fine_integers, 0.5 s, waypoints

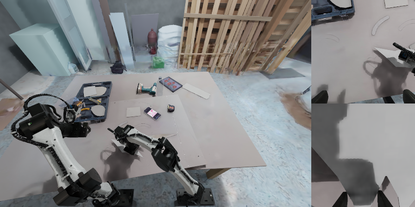R 251 139 49, -3 -5 -100, 88 -48 0, 39. L 253 383 334, 48 -1 -88, -2 -100 0, 94. Camera -60 -2 872, 68 -1 -74, -1 -100 0
25123,13917,4852,26799,15830,-800,3861,25315,38347,33435,30407,-296,7833,9400

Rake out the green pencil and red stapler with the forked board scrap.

24992,5671,8549,27974,13897,-625,0,25315,38347,33434,30389,-306,7858,9400
